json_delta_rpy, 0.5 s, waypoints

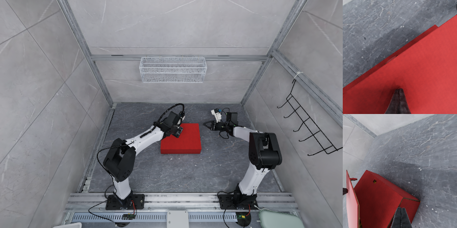R 446 -175 105, 45 79 -42, 44 -61 -66, 0. L 386 17 133, 53 -35 -77, -58 -82 -3, 0. Camera -114 64 889, 64 -1 -77, 0 -100 1

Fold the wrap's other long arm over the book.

{"right": {"position": {"x": 0.1, "y": 0.0, "z": 0.1}, "rotation": {"roll": -0.1, "pitch": 0.0, "yaw": -0.1}}, "left": {"position": {"x": 14.0, "y": -5.8, "z": -19.8}, "rotation": {"roll": -0.2, "pitch": 1.2, "yaw": -2.4}}}
